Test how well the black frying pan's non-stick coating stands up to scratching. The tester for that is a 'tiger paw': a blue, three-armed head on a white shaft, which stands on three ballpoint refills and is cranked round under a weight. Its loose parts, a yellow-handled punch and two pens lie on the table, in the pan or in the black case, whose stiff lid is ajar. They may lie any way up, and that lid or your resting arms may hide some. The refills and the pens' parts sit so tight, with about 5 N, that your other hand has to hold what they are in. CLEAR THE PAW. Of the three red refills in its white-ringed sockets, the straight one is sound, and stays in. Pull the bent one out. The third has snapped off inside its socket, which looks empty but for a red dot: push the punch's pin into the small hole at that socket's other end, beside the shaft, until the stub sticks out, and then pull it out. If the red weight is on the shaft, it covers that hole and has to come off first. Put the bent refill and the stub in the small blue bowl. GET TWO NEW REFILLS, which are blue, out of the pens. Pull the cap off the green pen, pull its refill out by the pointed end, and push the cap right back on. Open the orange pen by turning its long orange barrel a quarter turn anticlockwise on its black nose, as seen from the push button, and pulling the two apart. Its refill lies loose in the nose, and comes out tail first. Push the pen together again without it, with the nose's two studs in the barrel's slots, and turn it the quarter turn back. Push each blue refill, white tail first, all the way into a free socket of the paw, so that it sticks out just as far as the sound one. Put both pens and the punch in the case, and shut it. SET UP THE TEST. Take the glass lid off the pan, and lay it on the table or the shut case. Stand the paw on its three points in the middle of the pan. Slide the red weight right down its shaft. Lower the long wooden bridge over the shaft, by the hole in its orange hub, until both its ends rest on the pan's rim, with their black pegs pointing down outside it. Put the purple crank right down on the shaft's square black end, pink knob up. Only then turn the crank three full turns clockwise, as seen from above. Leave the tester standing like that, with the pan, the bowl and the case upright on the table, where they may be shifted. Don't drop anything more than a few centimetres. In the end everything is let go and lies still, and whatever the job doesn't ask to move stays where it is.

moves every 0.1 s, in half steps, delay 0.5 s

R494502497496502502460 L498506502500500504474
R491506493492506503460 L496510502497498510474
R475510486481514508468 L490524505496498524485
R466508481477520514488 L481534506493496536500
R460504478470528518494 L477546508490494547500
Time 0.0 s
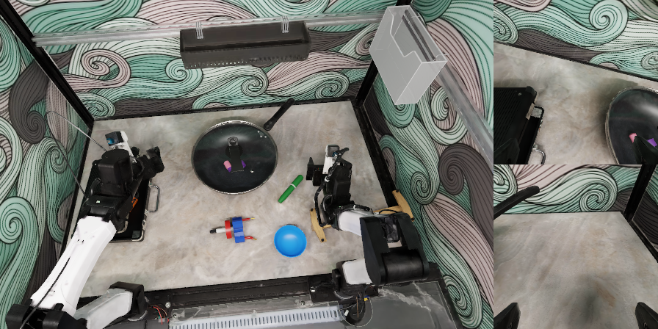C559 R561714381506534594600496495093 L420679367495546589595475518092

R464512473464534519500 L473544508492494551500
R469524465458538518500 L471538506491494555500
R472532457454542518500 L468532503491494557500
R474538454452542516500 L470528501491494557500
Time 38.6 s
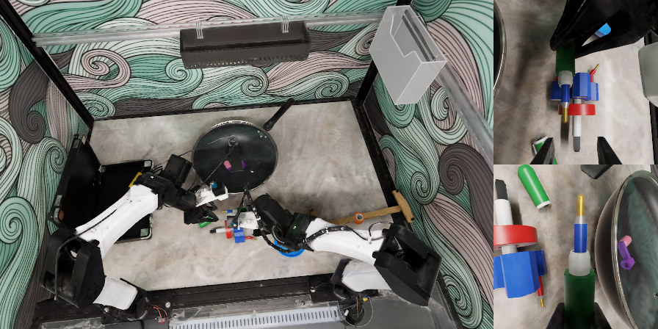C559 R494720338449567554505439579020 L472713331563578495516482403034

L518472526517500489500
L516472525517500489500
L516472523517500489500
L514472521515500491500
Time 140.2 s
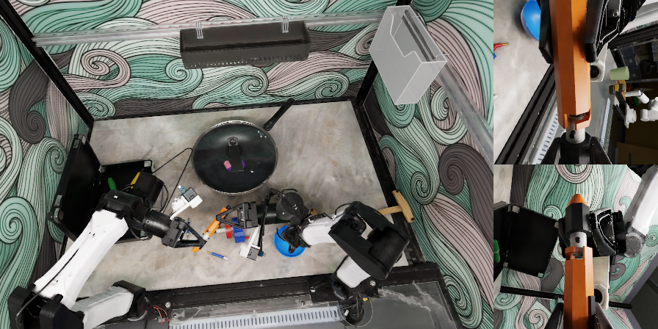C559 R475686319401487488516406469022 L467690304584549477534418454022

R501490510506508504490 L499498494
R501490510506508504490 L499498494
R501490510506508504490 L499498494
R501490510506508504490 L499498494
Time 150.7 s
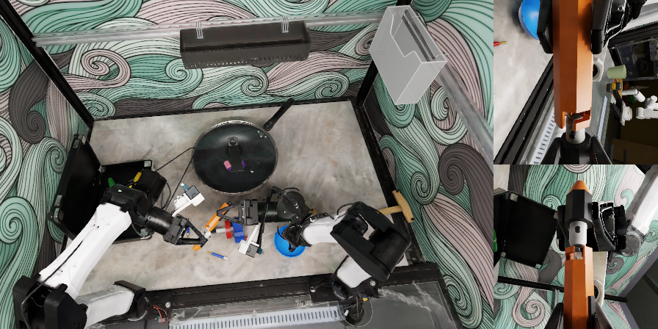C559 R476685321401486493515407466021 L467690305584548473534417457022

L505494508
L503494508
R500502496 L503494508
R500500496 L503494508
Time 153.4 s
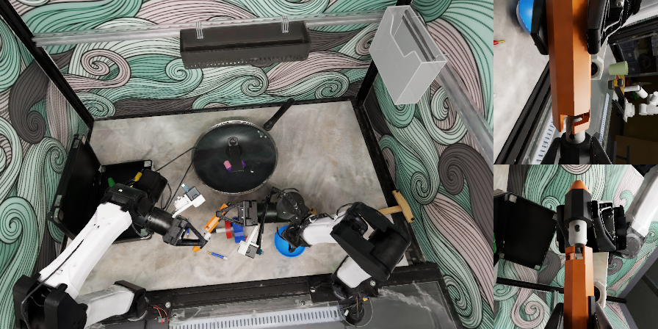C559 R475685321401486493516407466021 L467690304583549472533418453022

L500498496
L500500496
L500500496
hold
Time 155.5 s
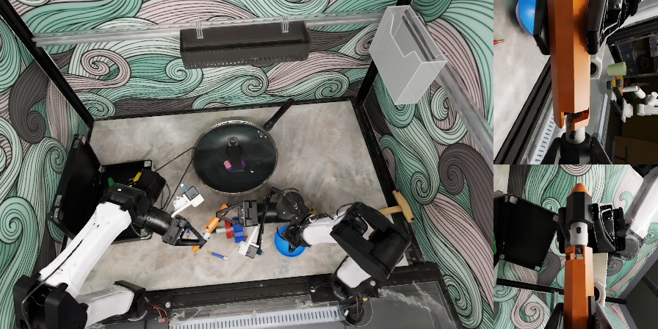C559 R475685320401486492516407466022 L467689304583548472533417455022

L505498510
L503498508
R498502496 L503500506
R498500496 L503500506
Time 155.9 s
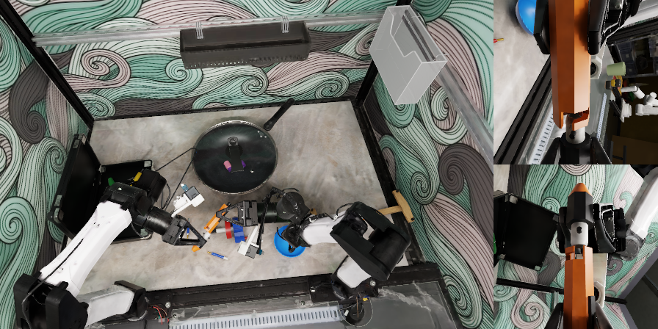C559 R476685321401486492516407466022 L467689304583548471533417456022

R498502496 L502500504
R498500496 L500500502502498500490
R498502496 L498500502
R498502496 L498500500
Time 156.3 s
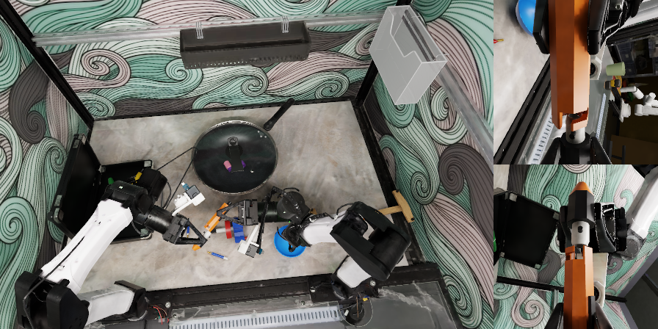C559 R476685321401486493516407466021 L467689304583548471533416456022

R500500496
R500500496 L498500502
R500500496 L500498504
R500500496 L502498504
L503498506
L503498508
L503498508
L503498508
L503498508
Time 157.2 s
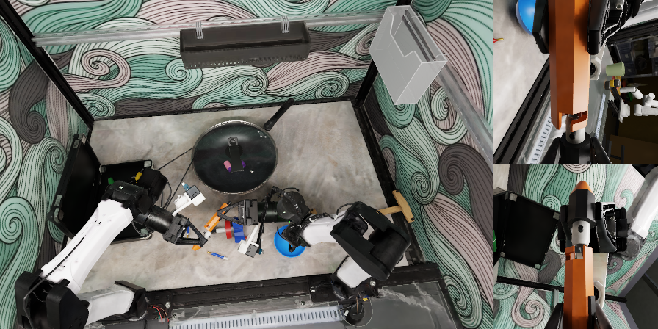C559 R476685321401486493516407466022 L467689304583548471534416457022

R500500496 L503498508
L503498508
R500500496 L503498508
L503498508
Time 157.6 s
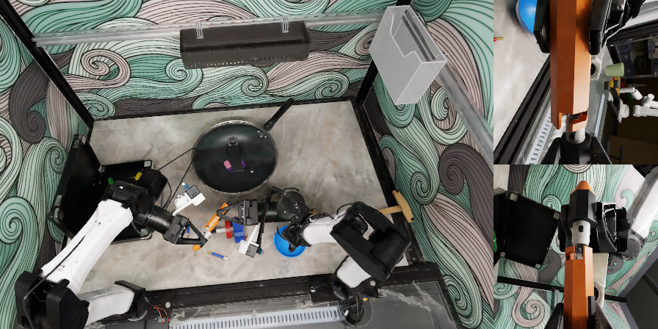C559 R476685321401486493515407466022 L467689304583548471534416458022

L503498508
L503498506
R498500496 L503498506504500498490
R498500496 L502498504
R498500496
R498500496 L500500500
R498500496 L496502498506500497490
R498500496 L494502496508500497490
R498500496 L493504493510500495490
R498500496 L493504493508500495490
L495506494506500497490
L496506498
L496506498
L496506498
L496506498
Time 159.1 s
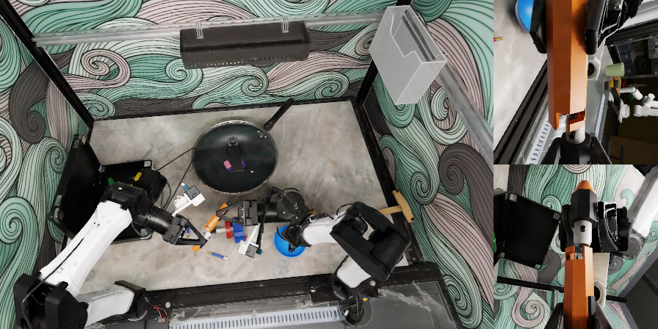C559 R475685321401486493516407466022 L467689304583548472533417456022

L496504498
L496502496
R502496498 L498502496
R502496498 L498502496
R502496500 L498502496
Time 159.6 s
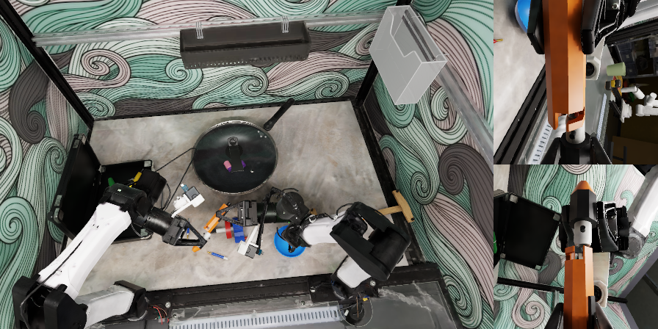C559 R475685321401486493515407467021 L467689304583548473533417455022

R502496500 L498502496
R502496500 L498502496
R502496500 L498502496
R502496500
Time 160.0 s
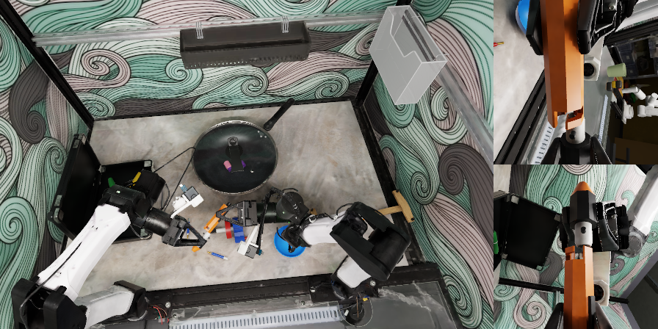C559 R475686321401487492515407467021 L467689304584547473532417454022

R502496500
R502496500
R502496500
R502496500
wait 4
L500502500
L500502502
L500502504500502500490
L501502506
L501502506
L501502506
L501500506
L503500508
L505498508
L505496510
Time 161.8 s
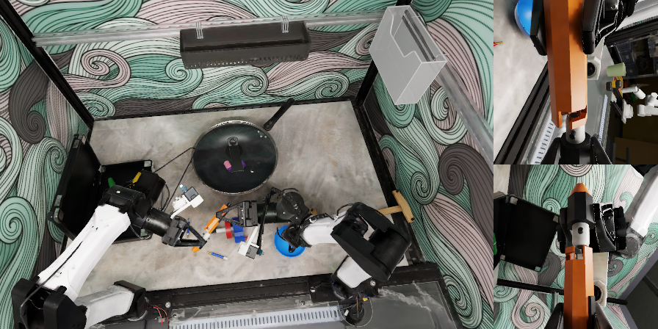C559 R475685320401487492515407466021 L467689304584547473532417454022

L505494510
L507492511
L507492511506500499490
L505492510506500499490
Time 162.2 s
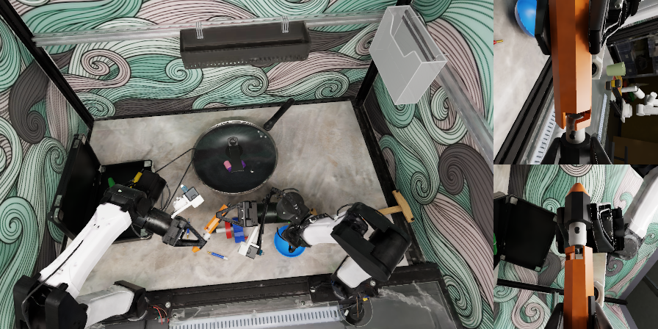C559 R476685320401487492516407466021 L467690304584547472532417455022

L505494510506500499490
L505494508
L505494508
L503494508
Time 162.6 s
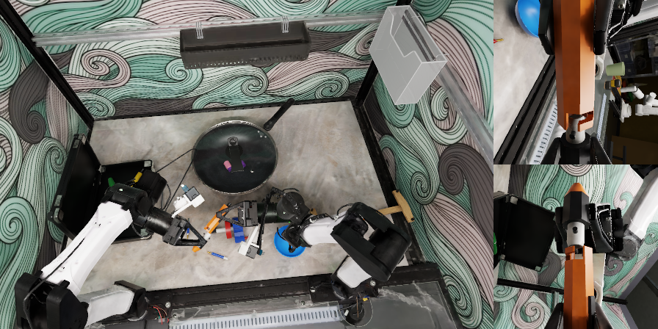C559 R476685320401486492516407466021 L467690304583547472532416456022

L503494510
L503496508
R498504498 L503498506
R496504498 L504498504
R496504498 L504498504
R496504498 L504498504
R496504498 L504498504
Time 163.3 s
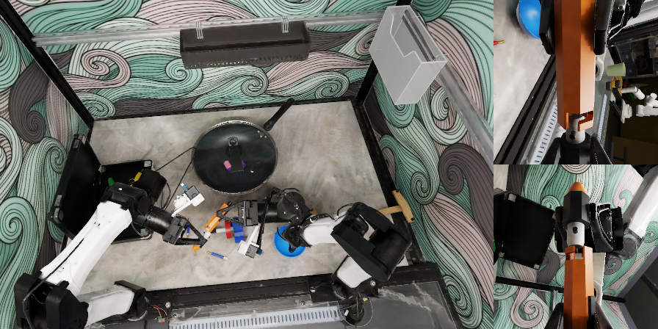C559 R476685321401486493516408465021 L467689305583548472533417455022

R496504496 L502498502
R496504496 L502500500502500498490
R496504496 L500500496
R496504496498496498490 L499500492502498496490
R496504496 L497500490502496496490
R496506496 L497502488504496494490
R496506496 L497502486502496496490
R496506496 L497502486
R496506498 L497502488
R498506498 L497502488
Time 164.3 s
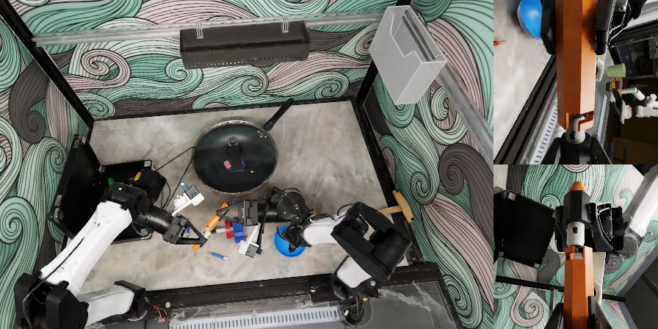C559 R476684321401485494516408465021 L467689305584548473533417455022

R498506498 L497504488
R498506498 L497504488
R498506498 L497502490
L499500492
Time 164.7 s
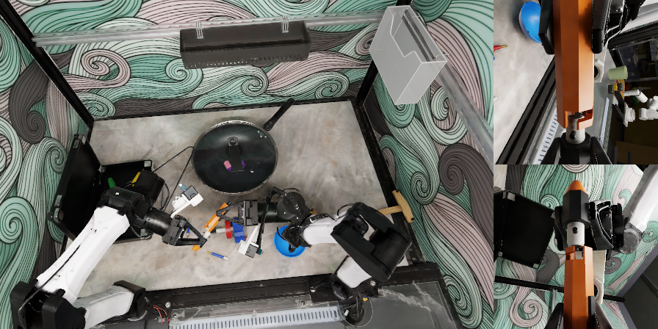C559 R476684321401485493516408465021 L467689305584548476533418454022

L501500494
R500500504 L501498494
R500498504 L500498496
R499498506 L500498496
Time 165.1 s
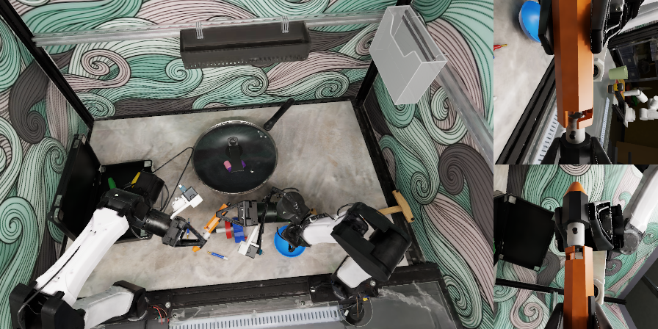C559 R475685320401486491516407466021 L467690304584548476533418454022

R499498506
R499498506
R500498504
R502496504
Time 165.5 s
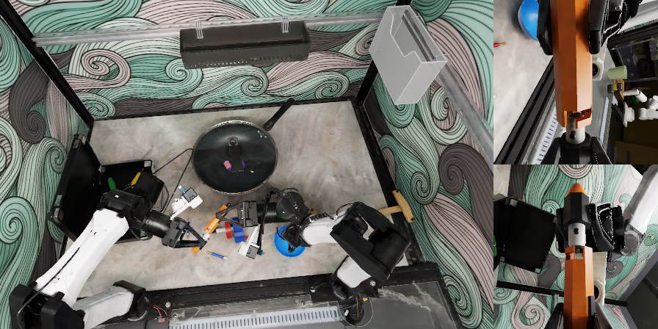C559 R475685320401487490516407467021 L467690303585547476533417454022

R502498504
R502498502
R500498502
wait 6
R502498504
R503496506
R507496507
R509496509
R512496505504502504490
R514498499505500506490
R514498497507500507490
R517502493507500507490
R515502493506500504490
R513504493
R508504495
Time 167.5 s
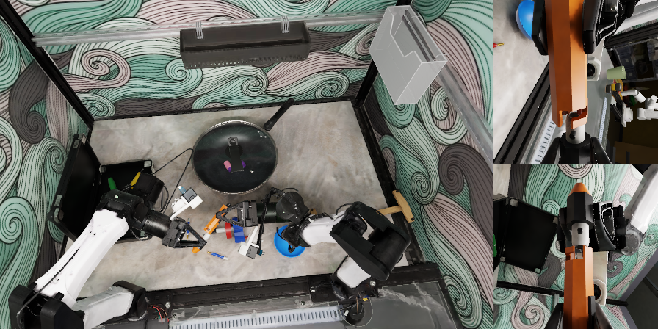C559 R475685320402485490517408465021 L467689303585546475532417454022

R508506495
R508506499
R508508499
R508508499
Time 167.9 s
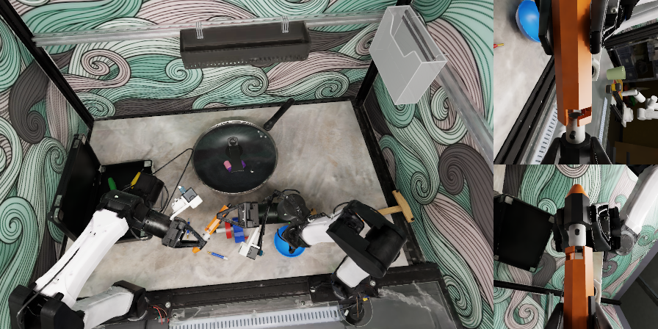C559 R476685319402483490519409463021 L467689303585546476532417454022

R508508501
R508506501
R504504500
hold
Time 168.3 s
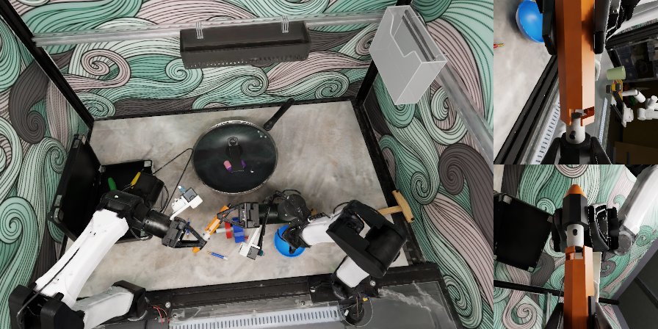C559 R476684319402483490520409463021 L467689303585546476532417454022

hold
hold
hold
R498500498
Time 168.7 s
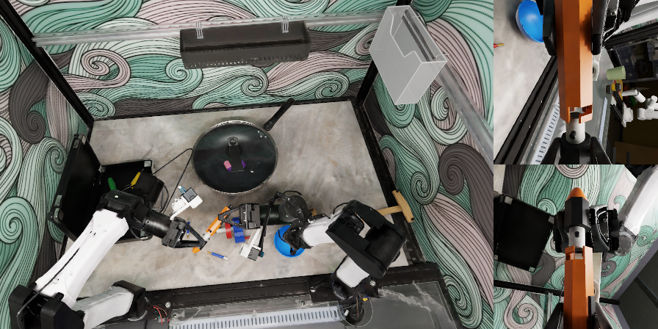C559 R477685319402483490519409463021 L467689303585546475532417454022

R496500496
R495502494
R493502493 L500500502
R491504491500500500490
R486508481500498500490 L501496506504500498490
R484510475500494498490 L503494512506500497490
R488508475500494498490 L505492512506500495490
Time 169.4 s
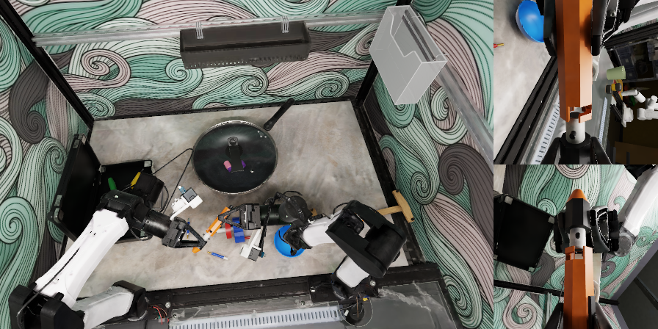C559 R477685319402483490519409462021 L467689303585546475532417454022

R490510475498492498490 L507490515508500495490
R490512473498492496490 L507488517511500493490
R489512469498490496490 L508488519511500493490
R491514467499488494490 L508486521513500491490
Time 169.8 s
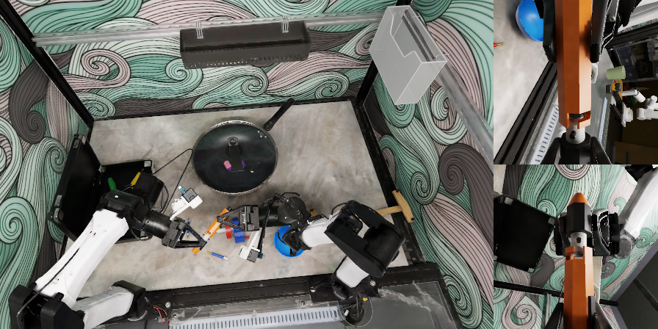C559 R475686317402483489520410462021 L467689303585546475532417454022

R491514469499488494490 L510484523513500491490
R489516463497486494490 L510482525515500489490
R487518459497484494490 L512482527517500489490
R487518459497484494490 L512480529517500487490
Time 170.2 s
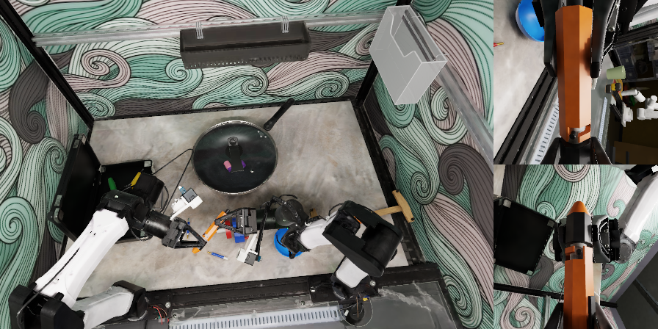C559 R474686316402483489520410462021 L467690303585547475532417455022

R489516461497484494490 L512480529517500487490
R491516463497484492490 L512480529517500487490
R491516463497484492490 L512480529517500487490
R491516463497484492490 L512480529517500487490
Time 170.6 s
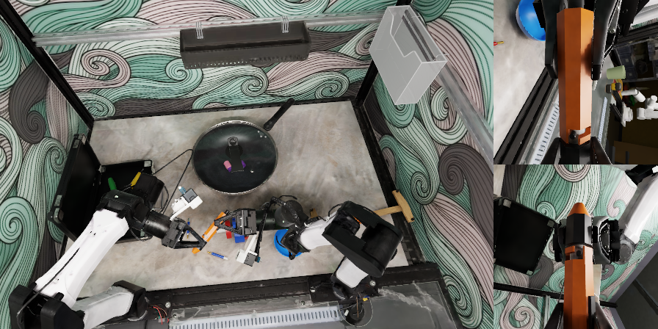C559 R474686315402483490520410462021 L467690303585547475533417455022

R491516463497484492490 L512480529517500487490
R491516463497484492490 L512480529517500487490
R491516463497484492490 L514480529517500487490
R491516463497484492490 L514480529517500487490
R491514467499486494490 L512482525515500489490
R492510473499488494490 L510486521513500491490
R494508479497490494490 L507490515512500495490
R495506486497494494490 L505492510510500499490
R495502492495496494490 L503496508510498503490
R497502492495496494490 L503496506508498503490
R496498496489500485490 L501496506515496511490
R496498498482502478490 L499498506522494520490
R494498497473504470490 L501496506530492527490
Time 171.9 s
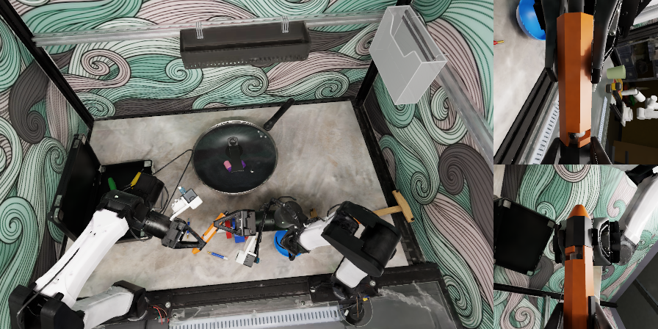C559 R474687315402483490520410462022 L467690303584548475533417455022

R492500499467506465490 L499496512535490533490
R492504505463510461490 L496500520537486539490
R491504511461512459490 L496500524539484539490
R491506513460514456490 L496502528539482539490
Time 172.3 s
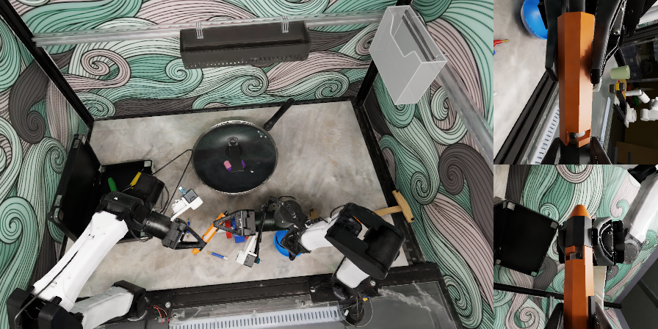C559 R474687314401487490515408465022 L467690302582552477537420452022

R493504513460514456490 L498500528539482539490
R495502512462516457490 L498498526539484537490
R497498510461516459490 L500494526539484535490
R497496508463516461490 L502492522537486533490
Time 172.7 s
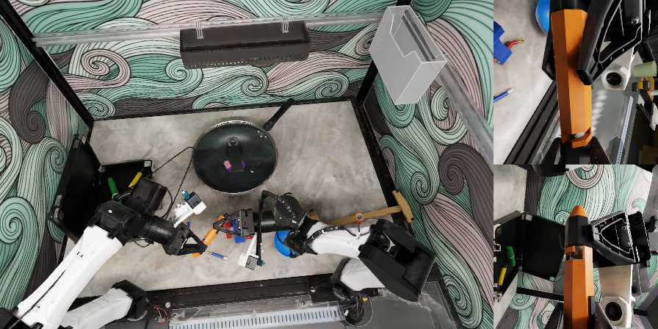C559 R474687313400505492497402480022 L467690301571570490552439440022

R499492506467514463490 L502490522538486529490
R501490506474514472490 L504488522530488521490
R501490506480512478490 L506488523523490514490
R499490506487510487490 L506488521515492507490
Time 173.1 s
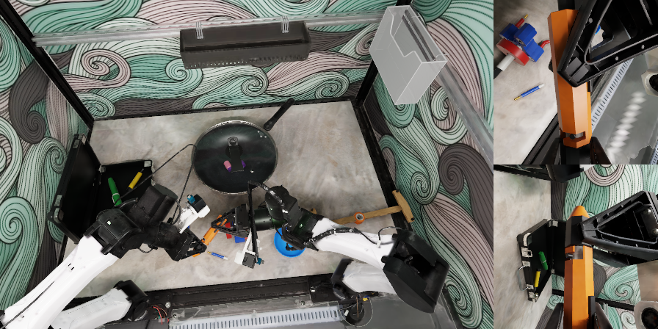C559 R473688314403523493477403496022 L466691301556582504564459435022

R500488504491508493490 L505488516512494505490
R498488504494506497490 L505486514508496501490
R498486504496504500490 L507486513506496499490
R498486502 L507486513506498499490
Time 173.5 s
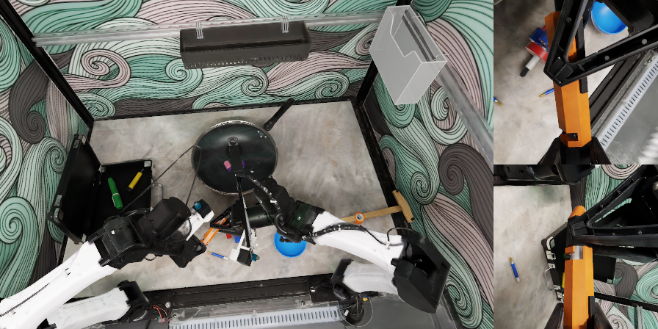C559 R474689314407537494462408509021 L466691302544588518571478433022

R498486502 L507486513506498499490
R498488500 L507488511
R498492500 L507492509
R498494498 L507494507
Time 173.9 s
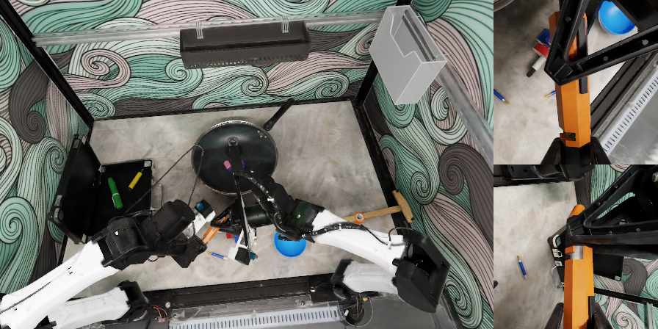C559 R474689314408540495460409513021 L466691302542589520572481434022

R498496498 L507494507
R498496498 L507494507
R498496498 L507496507
R498496498 L507496507
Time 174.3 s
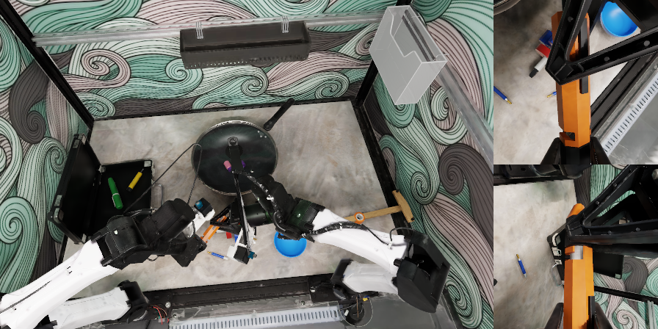C559 R474688315408540496460409513021 L466690303541589521573482434022

R498496498 L508496505
R498496498 L508496505
R498496498 L508496505
R498496498 L508496505
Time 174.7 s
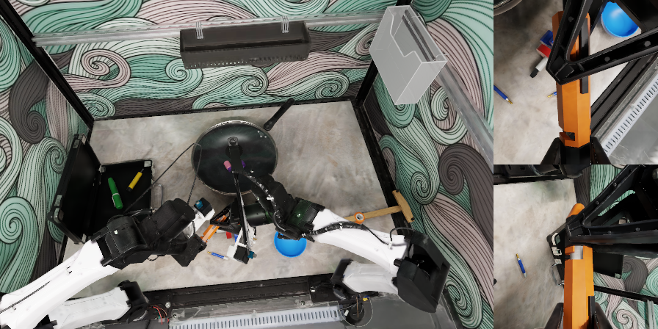C559 R474688315409540496460409514023 L466690303541589522573483434022

R498496498498500500522 L506496504
R498498498498500500522 L506498503
R498498500500498500519 L502500500500500500490
R504510504506498499500 L487508491494498505490
R504514504506498497500 L479512486491498509490
R504514502506496497500 L479512484491498509490
R510512505506498497500 L477510484491498509490
R516510505506498497500 L477510484491498507490
R540498501506496497500 L477510486491496507490
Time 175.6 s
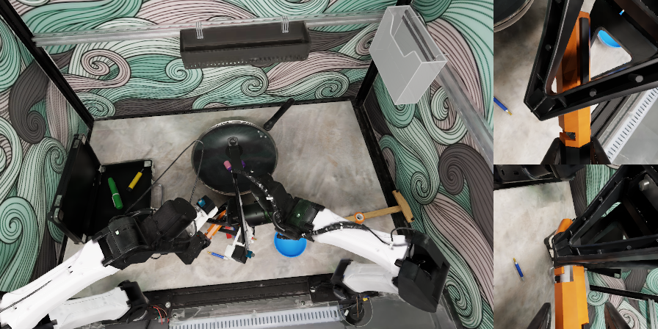C559 R473686314408539495461409516042 L469689305544586525572483433022

R566488502504496496500 L477510486491498507490
R576480501504496498500 L466510493491494507490
R573484492504494498500 L456506502493492507490
R547500488503492494500 L436510517493488507490
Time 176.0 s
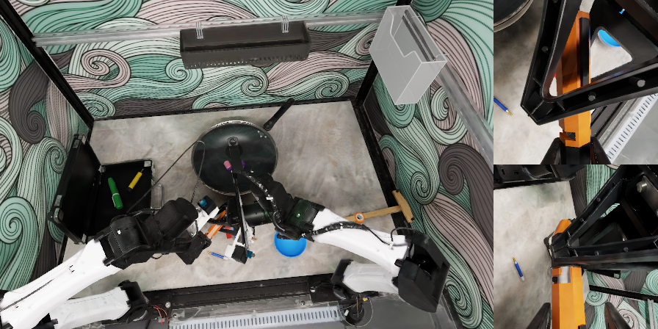C559 R473686315408539495460409516042 L469689305543587525572483432022

R527512486501492494500 L424514524495488508490
R515516487499492494500 L420518525495488508490
R511510493500494496500 L420530521493492509490
R508508495 L420542517491494511490
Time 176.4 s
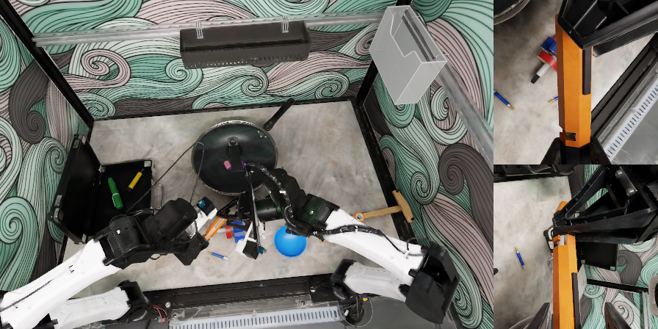C559 R482681317407538498463408514042 L466690305540588524574484435022

R508506497 L422548517489494511490
R506504497 L445540505491500507490
R504502498 L447538508492500505490
L443538511492498505490
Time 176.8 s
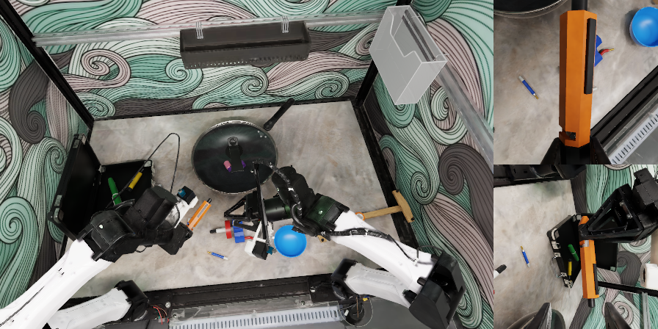C559 R485681316408539496460409515042 L453690312534589530582487445022

L430542518492494505490
L449536512492498505490
L453538512492500505490
L448536518492498503490
